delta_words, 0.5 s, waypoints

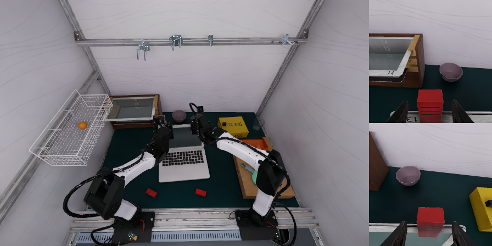R 75 649 576, -7 49 87, 99 -3 10, 53. L -119 650 563, -9 21 97, 100 2 8, 53. Camera 890, 0 75 66, 100 0 0

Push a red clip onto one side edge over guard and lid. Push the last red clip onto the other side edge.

R left 2 up 11 away 5 tipaway 2 cw 1 tipleft 2 open 1 L up 9 tipaway 2 tipright 1 open 1
